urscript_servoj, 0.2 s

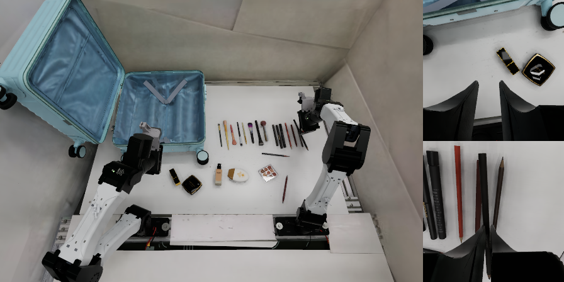R joints -13 115 84 -39 -10 -19, 418 -382 52, 36 10 -93, 15 -99 -5, 7. L joints -22 44 49 -53 -8 -8, 198 248 189, 66 -11 -74, -18 -98 -1, 28. Camera -168 40 965, 51 0 -86, -1 -100 0
servoj([-0.2232, 2.0103, 1.4636, -0.6797, -0.1789, -0.3333]) # right
rq_move(237) # right
servoj([-0.3853, 0.7765, 0.8577, -0.9264, -0.1362, -0.1479]) # left
rq_move(181) # left

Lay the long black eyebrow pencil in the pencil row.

servoj([-0.2699, 2.0534, 1.5113, -0.5996, -0.1346, -0.2740]) # right
rq_move(255) # right
rq_move(180) # left
